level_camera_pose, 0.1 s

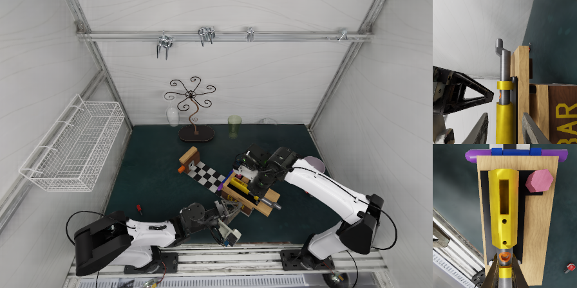R 156 685 352, -11 98 14, 60 -5 80, 13. L 89 713 286, 92 9 37, -6 99 -11, 37. Camera 887, 1 76 65, 100 -1 0
R539671338489598514560495580013 L522678322592509537494599489037

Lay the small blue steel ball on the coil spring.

R544666340491599513565496576019
